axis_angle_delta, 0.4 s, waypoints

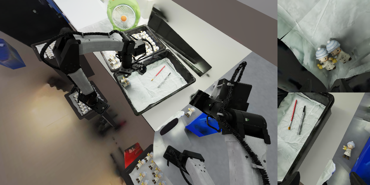R 237 -207 226, 51 30 -81, 10 -95 -29, 70. L 245 208 104, -4 7 -100, -92 -38 1, 39. Camera -84 -90 721, 38 24 -90, 54 -84 0

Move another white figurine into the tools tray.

right rotation: -0.12 -0.18 0.98 0.1; gripper: 7.0
left position: -0.7 -2.6 -1.8; rotation: -0.83 -0.50 0.24 4.3; gripper: 4.1
